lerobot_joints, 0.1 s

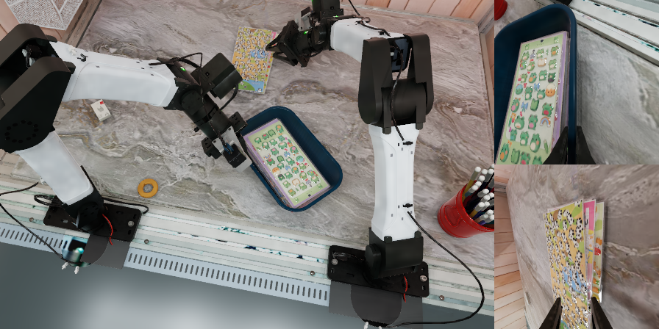R joints 20 140 107 -21 -38 41, 514 -10 35, 24 73 -64, -4 -65 -76, 28. L joints -42 96 53 -27 41 94, 172 -2 61, -27 -66 -71, -65 66 -37, 8. Camera -145 -60 725, 42 8 -91, 18 -98 0
{"right_j1.pos": 19.8, "right_j2.pos": 139.6, "right_j3.pos": 106.8, "right_j4.pos": -20.6, "right_j5.pos": -37.6, "right_j6.pos": 40.9, "right_grip.pos": 30, "left_j1.pos": -42.3, "left_j2.pos": 96.0, "left_j3.pos": 52.7, "left_j4.pos": -27.1, "left_j5.pos": 41.4, "left_j6.pos": 93.9, "left_grip.pos": 8}

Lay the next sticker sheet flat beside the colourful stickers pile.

{"right_j1.pos": 19.2, "right_j2.pos": 133.6, "right_j3.pos": 110.8, "right_j4.pos": -34.1, "right_j5.pos": -32.6, "right_j6.pos": 34.6, "right_grip.pos": 42, "left_j1.pos": -41.9, "left_j2.pos": 96.4, "left_j3.pos": 52.3, "left_j4.pos": -24.9, "left_j5.pos": 38.4, "left_j6.pos": 92.3, "left_grip.pos": 0}
